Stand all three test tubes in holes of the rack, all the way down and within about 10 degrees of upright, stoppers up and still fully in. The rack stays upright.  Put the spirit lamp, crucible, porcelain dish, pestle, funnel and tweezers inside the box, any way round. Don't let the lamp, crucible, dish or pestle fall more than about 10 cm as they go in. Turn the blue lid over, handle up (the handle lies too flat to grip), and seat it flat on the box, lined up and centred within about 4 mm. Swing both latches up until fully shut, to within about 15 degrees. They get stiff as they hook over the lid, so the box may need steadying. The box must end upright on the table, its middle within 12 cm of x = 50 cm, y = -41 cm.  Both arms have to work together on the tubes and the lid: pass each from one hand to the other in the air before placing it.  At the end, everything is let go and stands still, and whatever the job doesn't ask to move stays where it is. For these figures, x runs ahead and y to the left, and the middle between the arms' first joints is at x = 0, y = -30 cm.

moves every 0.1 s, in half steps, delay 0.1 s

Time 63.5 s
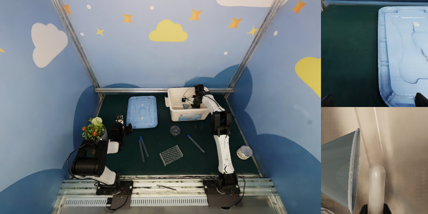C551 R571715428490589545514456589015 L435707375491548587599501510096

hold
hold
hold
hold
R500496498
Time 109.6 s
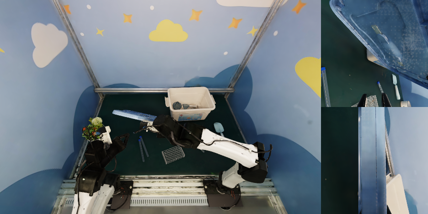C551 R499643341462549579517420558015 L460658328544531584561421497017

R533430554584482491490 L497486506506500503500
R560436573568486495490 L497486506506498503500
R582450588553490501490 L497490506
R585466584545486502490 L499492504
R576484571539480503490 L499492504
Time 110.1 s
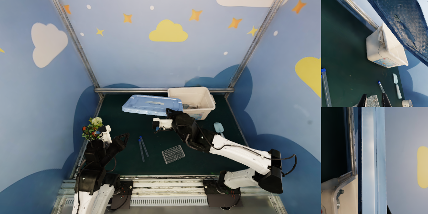C551 R514638354461520590504403524015 L460657328545531584562422496017

R567496566536476499490 L499494504
R563500565536474499490 L498496502
R562498563538472499490
R562494561540470499490 L509506525507506505482
R562490559540468499490 L520512550511516511482
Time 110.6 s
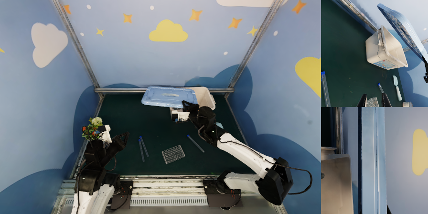C551 R538643372461510591500401511015 L460656329544529585563423494011

R560490561542468497490 L540526592523528521495
R558502563540468495490 L555542620530540530500
R558516559537468493490 L564542637541548537500
R561524555537468491490 L568522641553554538500
R553526540535470492490 L570504638565556538500
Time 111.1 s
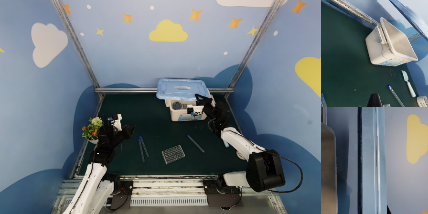C551 R559646389456498590499400497015 L468666350554533578571433479000

R545528524533472492490 L570492636571558537500
R531526508529474492490 L570468636577560535500
R526528499523478493490 L570460638579560534500
R521536493517480494490 L569472630573560535500
R523548491514484496490 L566492621565558536500
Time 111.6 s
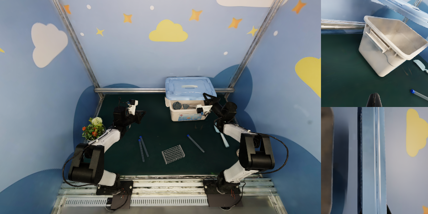C551 R573653397450489586497401486015 L480674381571527565569462439000

R519552492508486497490 L559504597553552534500
R513550490506490497490 L552514576542546531500
R503536490504490499490 L540520545527538525500
R497530488504490499490 L532526528515530520500
R495528491502492500490 L521530503502522514500
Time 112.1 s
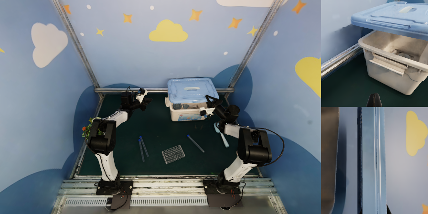C551 R578657397447486584497402482015 L489673404582521554555499417000

R495530491500492500490 L515530488495516509500
R495532493498494500490 L508528481490510503500
R495534493498494500490 L506526483488508502500
R495536495496494501490 L506524483488508500500
R495536495496494501490 L506524483488508500500
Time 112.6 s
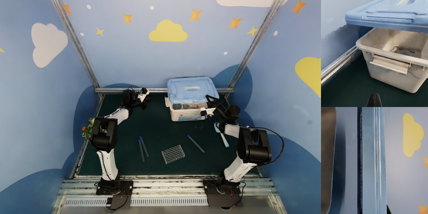C551 R578657396446484583497402479015 L490674406583523550551505414000

R495530495496496501490 L504522485488506500500
R496514497 L503520490490504499500
R498500496 L501514494492502501500
R498494498 L501510496
L500504498
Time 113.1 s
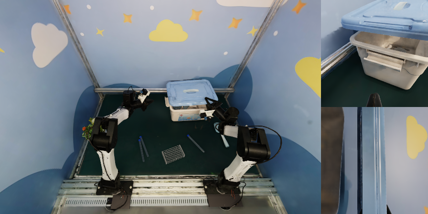C551 R578661396444486582497402481015 L491676404585525546548501412000

hold
hold
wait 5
R501514510488502500490
R498524518476502499490
R499532520476502499490
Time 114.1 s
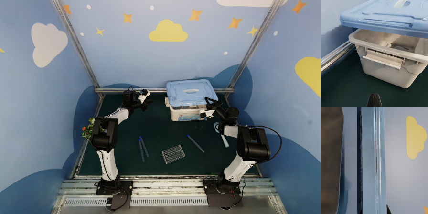C551 R578662396444487582498401483015 L491677404585526546548500412000

R500528518484502498490
R500512514
R500508512
R500508512
R499504510506502497490
